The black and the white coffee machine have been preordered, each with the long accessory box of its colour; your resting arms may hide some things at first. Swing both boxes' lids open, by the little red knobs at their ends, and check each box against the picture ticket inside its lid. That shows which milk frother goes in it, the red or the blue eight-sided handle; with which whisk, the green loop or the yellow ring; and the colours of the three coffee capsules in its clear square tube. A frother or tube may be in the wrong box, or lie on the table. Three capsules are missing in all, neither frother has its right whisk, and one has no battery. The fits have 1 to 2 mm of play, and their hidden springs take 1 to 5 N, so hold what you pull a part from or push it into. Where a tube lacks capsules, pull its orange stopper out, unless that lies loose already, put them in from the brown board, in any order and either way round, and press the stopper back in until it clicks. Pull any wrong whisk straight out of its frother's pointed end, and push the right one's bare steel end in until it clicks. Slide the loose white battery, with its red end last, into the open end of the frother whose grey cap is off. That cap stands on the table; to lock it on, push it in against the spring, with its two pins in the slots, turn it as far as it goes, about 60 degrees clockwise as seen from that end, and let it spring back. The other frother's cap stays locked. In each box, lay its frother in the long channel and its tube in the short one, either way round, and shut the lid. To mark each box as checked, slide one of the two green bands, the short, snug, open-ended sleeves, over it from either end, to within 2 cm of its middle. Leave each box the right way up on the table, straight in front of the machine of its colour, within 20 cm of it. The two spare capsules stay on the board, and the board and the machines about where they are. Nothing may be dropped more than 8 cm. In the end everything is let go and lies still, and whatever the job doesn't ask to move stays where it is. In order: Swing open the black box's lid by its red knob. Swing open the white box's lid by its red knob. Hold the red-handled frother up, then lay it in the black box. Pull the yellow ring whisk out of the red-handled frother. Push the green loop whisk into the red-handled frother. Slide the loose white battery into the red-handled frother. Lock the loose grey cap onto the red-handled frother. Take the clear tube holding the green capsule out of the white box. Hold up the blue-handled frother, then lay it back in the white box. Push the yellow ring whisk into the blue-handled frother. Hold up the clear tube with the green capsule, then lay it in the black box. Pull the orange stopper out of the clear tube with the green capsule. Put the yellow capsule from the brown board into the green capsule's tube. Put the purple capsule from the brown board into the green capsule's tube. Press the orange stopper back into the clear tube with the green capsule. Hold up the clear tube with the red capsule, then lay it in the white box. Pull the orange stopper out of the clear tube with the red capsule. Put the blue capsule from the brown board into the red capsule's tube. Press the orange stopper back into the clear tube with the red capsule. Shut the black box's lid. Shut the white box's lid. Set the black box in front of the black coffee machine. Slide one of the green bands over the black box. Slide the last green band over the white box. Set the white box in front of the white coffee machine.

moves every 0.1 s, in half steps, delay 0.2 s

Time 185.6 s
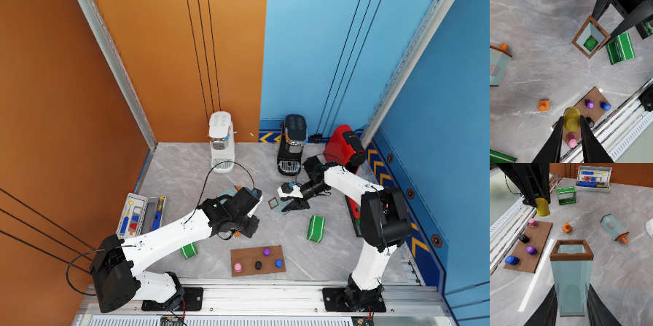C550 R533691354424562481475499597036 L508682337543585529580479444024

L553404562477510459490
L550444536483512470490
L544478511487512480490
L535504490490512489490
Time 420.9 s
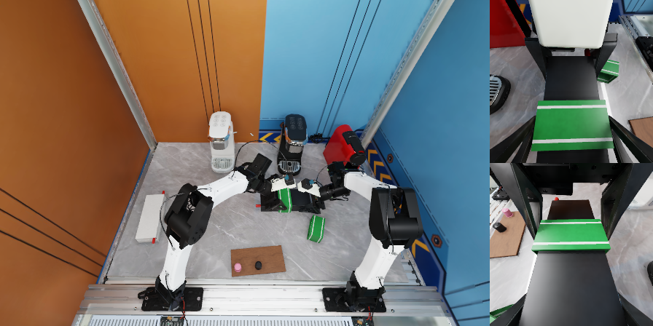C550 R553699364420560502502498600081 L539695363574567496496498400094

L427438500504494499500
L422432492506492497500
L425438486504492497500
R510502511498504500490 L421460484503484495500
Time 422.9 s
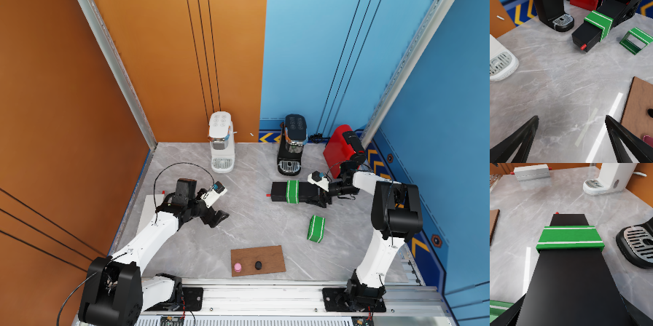C550 R566705377422559520524500597082 L472691353557567548565499424094

R510526523503504506490 L416500495508464499500
R509530519501504504490 L414502494508464499500
R509532517 L413506488506464497500
R510536515 L415508485504466497500
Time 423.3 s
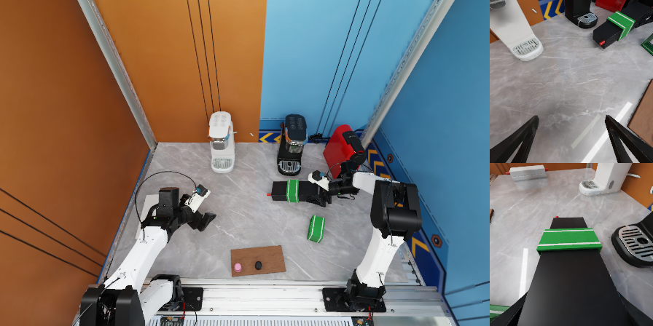C550 R566705379421557521525499597082 L460692352548565559577501436094

R512542510 L418506483504468497500
R511546508496504499490 L422506482504470497500
R513548506495504497490 L426508482504472497500
R515554504493504495490 L426508482504474497500
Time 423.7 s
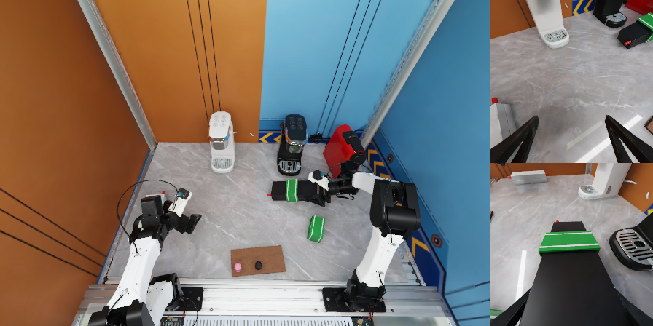C550 R565705380419554522525497597083 L442693350531564570591501458094

R515558504492504491490 L426508480504474497500
R515558504494504491490 L428506481506474497500
R517560503494504489490 L430504481506476497500
R519562503494506487490 L428504483508476497500
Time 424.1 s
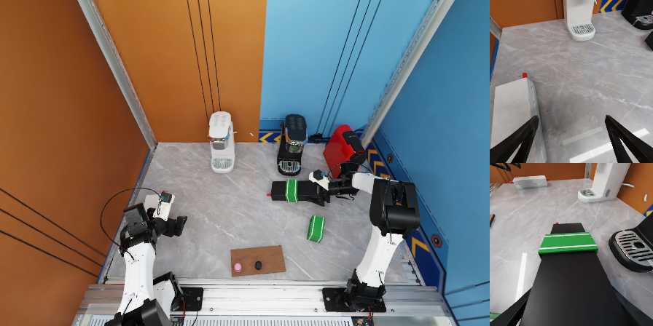C550 R565705380417552522525498597082 L429695347519564574597500475094

R517564503494506487490 L429504485508476499500
R518564501494506487490 L427506485508476499500
R519566503494504485490 L425504490508476501500
R521566505494504485490 L426500494509476503500
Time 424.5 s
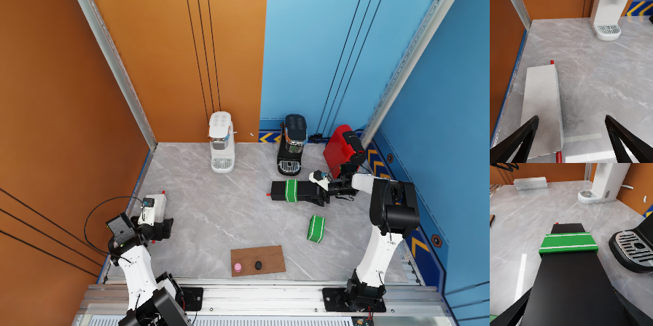C550 R565706380417550523525498597082 L416696344506563577600499493094

R521566503493504483490 L449496500511486504500
R521566505493504483490 L464506504511492504500
R521566505493504481490 L473514506511496504500
R521566505493506481490 L476524504509498503500
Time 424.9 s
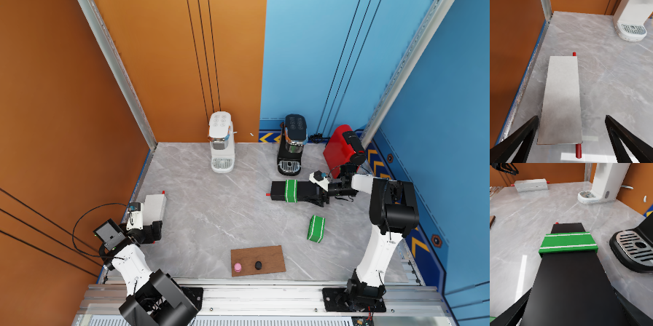C550 R565706380416549523525499597082 L406699342497564577600498506094

R521566505493506481490 L479518505509500505500
R523566504493506481490 L481506509511502508500
R523566504493506481490 L487502510511504508500
R523568502493506481490 L494502511509504507500
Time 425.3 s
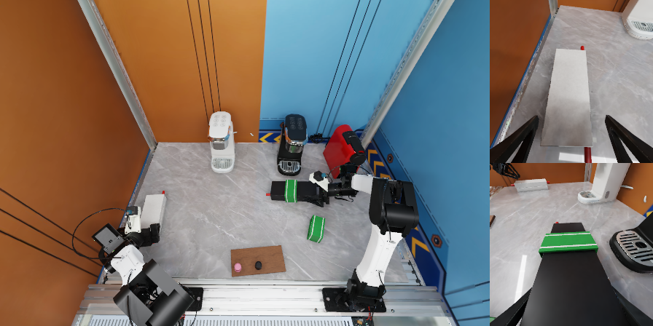C550 R565707381416549523525498597082 L403704341495564577599496509094

R523568502493506481490 L495506509509504507500
R521564503493506481490 L497508509509504507500
R521560503495506479490 L499510508507504505500
R523558502495504479490 L497502509507504505500
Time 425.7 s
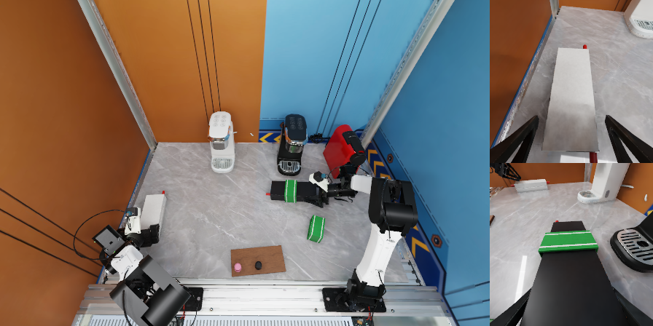C550 R565708381415548522525499597082 L402707341495563577600497509094

R523558502495504479490 L495496509509504507500
R521556503495504479490 L497492509509504507500
R521550503497504478490 L499494506507504505500
R519536505499504480490 L501492506507504503500
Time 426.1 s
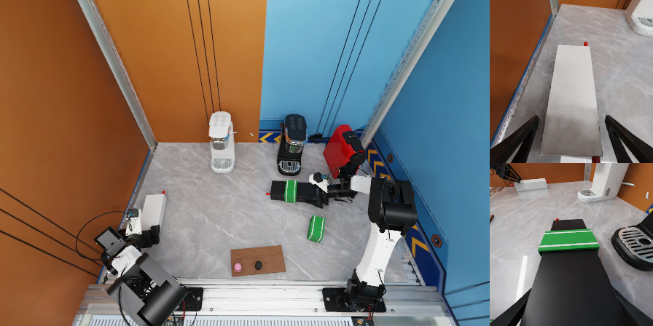C550 R565712380416550521526502597082 L402708341494563578600497509094

R517526507501504482490 L501492506507504503500
R515522508501504484490 L501494506505504503500
R513520508502502486490 L501496504
R513516506502502488490
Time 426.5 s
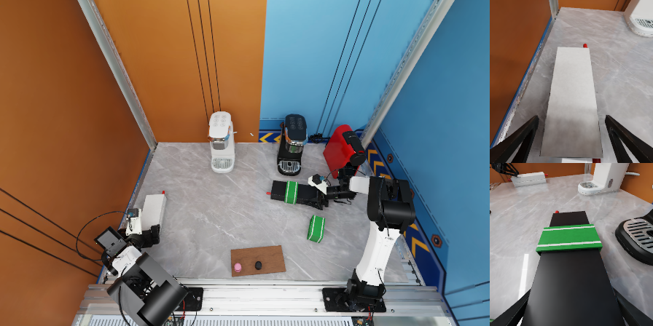C550 R566713380417552521526502597081 L402707342495561579600498508094

R511514506502502489490
R509512505502502489490
R509512505502502489490
R509512505503502491490
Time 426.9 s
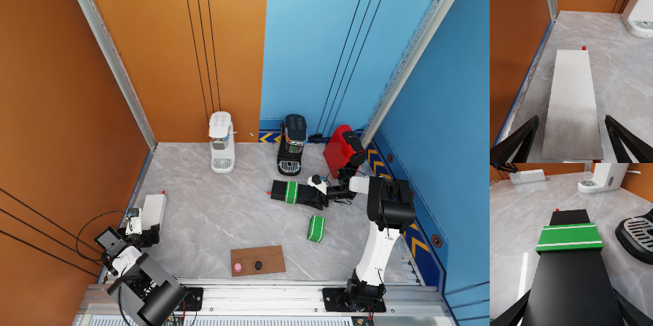C550 R566714380418553521526501597081 L402707342495561579600499507094

R509510505503502491490
R505506503
R505506503
R505506503
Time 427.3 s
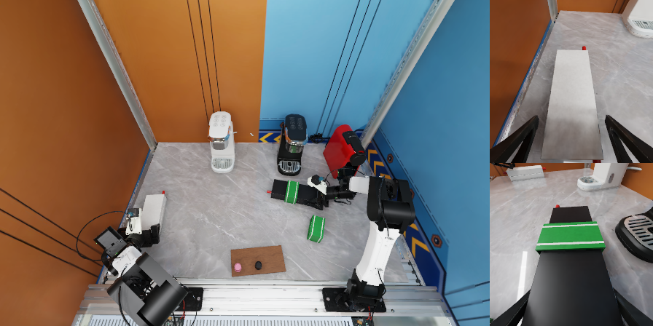C550 R566715380419554522526501596081 L402707342495561579600499507094

R505506503501500496515 L500506500
R505506503501500496515 L500510500
R505504503501500496514 L500512500
R490490489494500511500 L498510502
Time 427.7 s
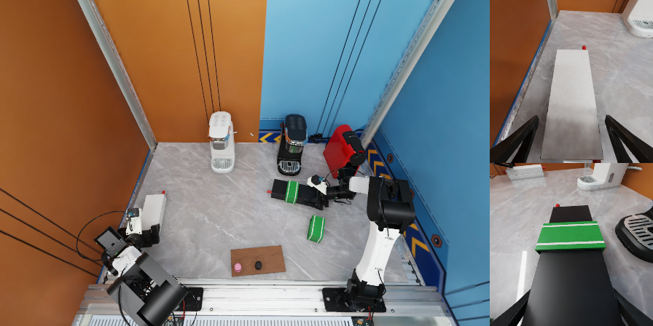C550 R568717382423559524527496596094 L402708342495561579600499507094

R495458483492498515500 L496510503
R503430479492498515500 L496512503
R513402478492498515500 L496512503
R515376477494498515500 L495512505
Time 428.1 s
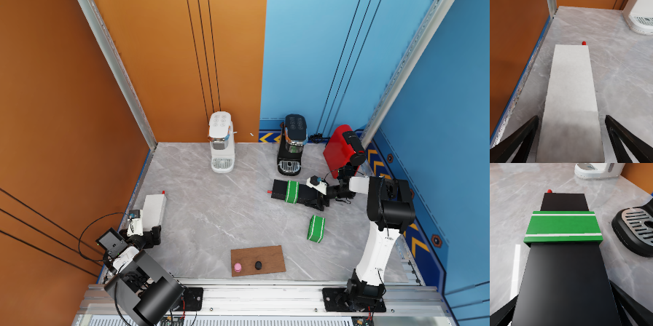C550 R569717382424561524527495596095 L403710342496562579600498507094

R505374455496500511500 L493508505
R495386430493500507500 L493508505
R489408419489500506500 L494504503
R484444403483502505500 L494504503
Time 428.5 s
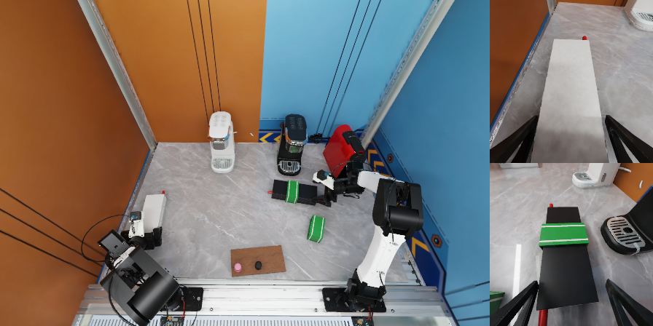C550 R574701379427562527528491596095 L403713342496562579600498507094

R484474391480504501500 L494506503
R485492379478504500500 L494508503
R485486407484504503500 L494506503
R486482413486504502500 L494504503
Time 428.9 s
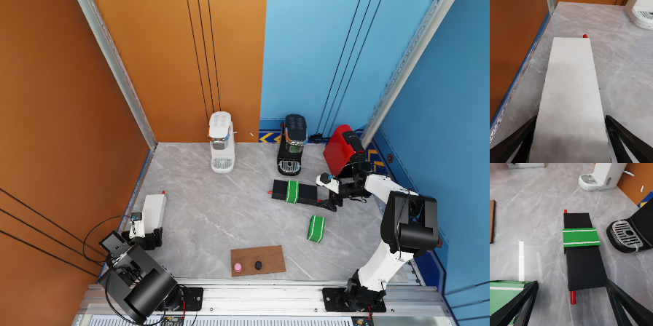C550 R573699365431568525528494596095 L403715342496561579600498507094

R487486409488506502500 L494502503
R485490395486506500500 L496506503
R486486413486506502500 L496504503
R486490425486506504500 L496506503
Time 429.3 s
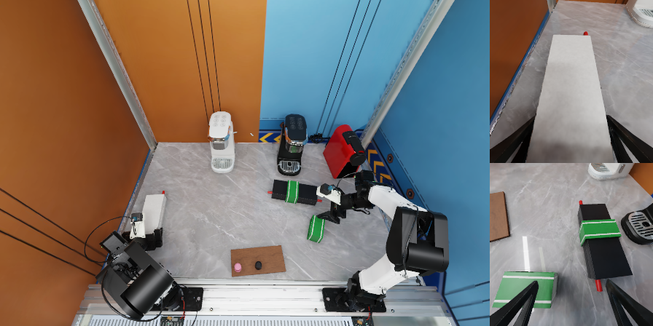C550 R574699353436573525529493595095 L403716342496561579600498507094

R485500430485506506500 L494504503
R482504428483506507500 L496506503
R482500438485506508500 L496504503
R484494448487504508500 L496502503
